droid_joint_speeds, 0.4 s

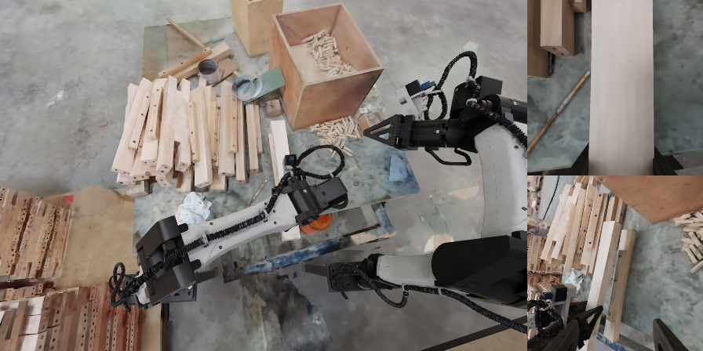R joints -20 91 90 -77 -51 -18, 334 -284 266, 39 69 -61, 22 -71 -67, 60. L joints -67 120 102 -62 -26 -67, 238 -80 110, 47 2 -88, 3 -100 -1, 40. Camera 57 12 735, 36 -4 -93, -5 -100 2

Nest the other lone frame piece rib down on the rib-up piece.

[0.00, -0.01, -0.03, 0.01, -0.02, 0.01, 0.36, 0.00, 0.01, -0.08, 0.07, -0.01, -0.01, 0.99]
